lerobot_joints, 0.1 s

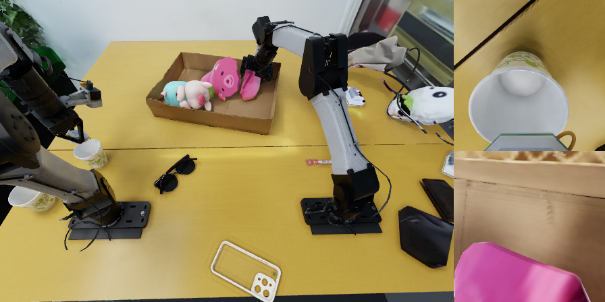R joints 17 147 136 -54 -5 27, 564 -118 45, 36 22 -91, -11 -96 -27, 83. L joints 29 74 62 -78 0 67, 175 406 134, 0 0 -100, -62 -78 0, 44. Camera -198 3 551, 60 -1 -80, -2 -100 0
{"right_j1.pos": 17.1, "right_j2.pos": 147.4, "right_j3.pos": 135.5, "right_j4.pos": -53.7, "right_j5.pos": -5.4, "right_j6.pos": 27.4, "right_grip.pos": 88, "left_j1.pos": 29.2, "left_j2.pos": 74.0, "left_j3.pos": 62.0, "left_j4.pos": -78.1, "left_j5.pos": 0.2, "left_j6.pos": 67.2, "left_grip.pos": 46}

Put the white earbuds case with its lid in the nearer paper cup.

{"right_j1.pos": 17.1, "right_j2.pos": 147.8, "right_j3.pos": 136.2, "right_j4.pos": -54.9, "right_j5.pos": -5.0, "right_j6.pos": 27.2, "right_grip.pos": 89, "left_j1.pos": 29.1, "left_j2.pos": 74.8, "left_j3.pos": 62.1, "left_j4.pos": -77.4, "left_j5.pos": 0.2, "left_j6.pos": 67.2, "left_grip.pos": 35}
